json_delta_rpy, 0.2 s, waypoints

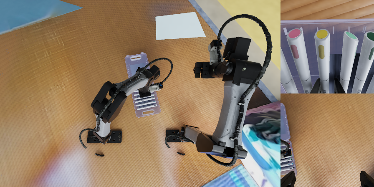R 279 -277 300, 47 -1 -88, 0 -100 1, 93. L 260 -2 16, -4 2 -100, -98 -19 4, 20. Camera -14 19 878, 30 0 -95, -1 -100 0

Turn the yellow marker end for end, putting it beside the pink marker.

{"right": {"position": {"x": 0.0, "y": 0.1, "z": 0.1}}, "left": {"position": {"x": 1.9, "y": 2.3, "z": -3.7}, "rotation": {"roll": 0.6, "pitch": -0.4, "yaw": 0.5}, "grip": 0.28}}
